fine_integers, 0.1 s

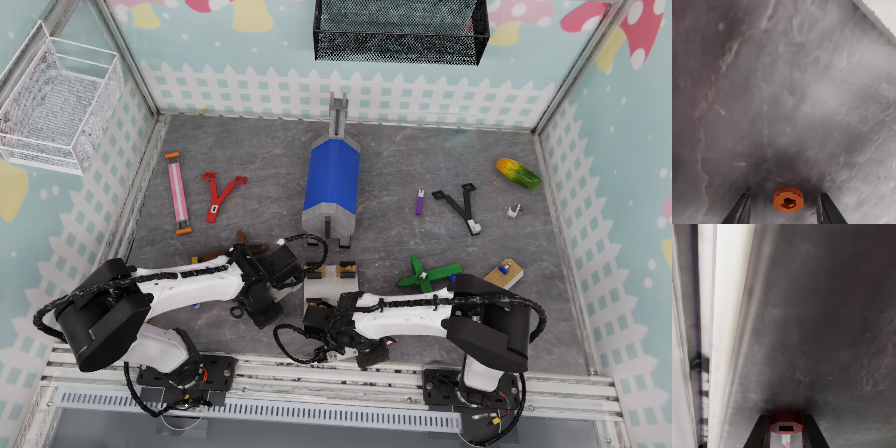R 77 -98 15, 9 -27 -96, 95 31 0, 19. L 135 156 13, 1 0 -100, -74 -67 -1, 38. Camera -145 -12 944, 49 2 -87, 6 -100 1
7679,-9751,1530,17039,23405,-2475,1905,13521,15617,1349,-28644,12746,-127,3756

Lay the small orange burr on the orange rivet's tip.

7653,-9754,1558,17058,23411,-2450,0,13521,15617,1349,-28644,12746,-127,3306
